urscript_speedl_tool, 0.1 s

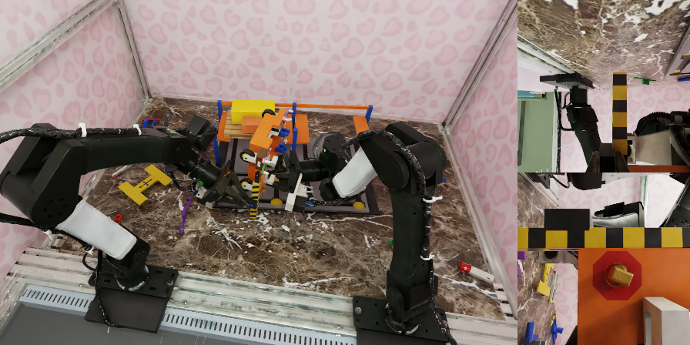R 7 582 525, -99 -5 -17, 5 -100 -4, 31. L -32 604 459, 79 56 -26, 33 -3 95, 12. Camera 746, 0 74 67, 100 0 0

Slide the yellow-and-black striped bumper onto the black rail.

speedl(in_tool([0.000, 0.000, 0.000, 0.00, 0.00, 0.00]), a=5) # right
rq_move(255) # right
speedl(in_tool([-0.012, 0.000, -0.010, 0.00, 0.00, 0.00]), a=5) # left
rq_move(255) # left
